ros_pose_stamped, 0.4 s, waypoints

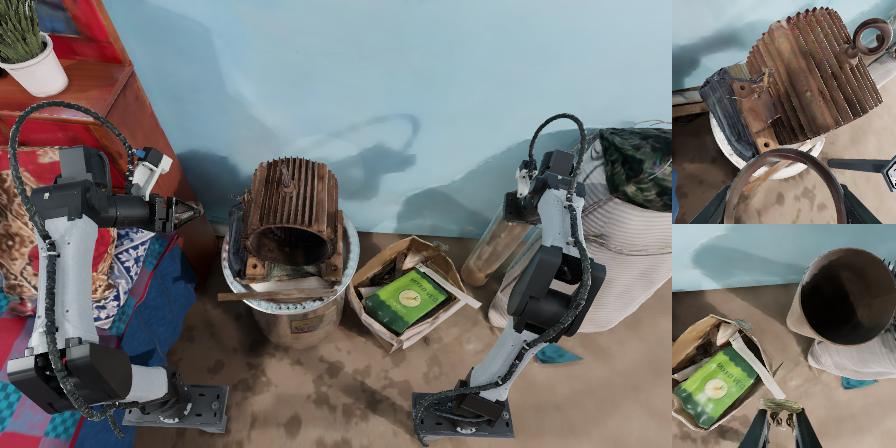R 441 -460 534, 39 -6 -92, -11 -99 1, 19. L 312 275 702, 47 -58 -67, -39 -81 43, 66. Camera -119 -26 1373, 52 0 -85, 3 -100 1
right_pose: {position: {x: 0.4413, y: -0.4604, z: 0.5337}, orientation: {x: 0.978, y: -0.051, z: 0.200, w: 0.018}}
right_gripper: {position: 0.0194}
left_pose: {position: {x: 0.3115, y: 0.2749, z: 0.7024}, orientation: {x: 0.905, y: -0.126, z: 0.297, w: 0.277}}
left_gripper: {position: 0.0663}

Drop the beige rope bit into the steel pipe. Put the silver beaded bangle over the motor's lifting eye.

right_pose: {position: {x: 0.4733, y: -0.4907, z: 0.5329}, orientation: {x: 0.958, y: -0.114, z: 0.263, w: 0.028}}
right_gripper: {position: 0.0056}
left_pose: {position: {x: 0.3406, y: 0.2305, z: 0.7374}, orientation: {x: 0.810, y: -0.310, z: 0.382, w: 0.319}}
left_gripper: {position: 0.0554}
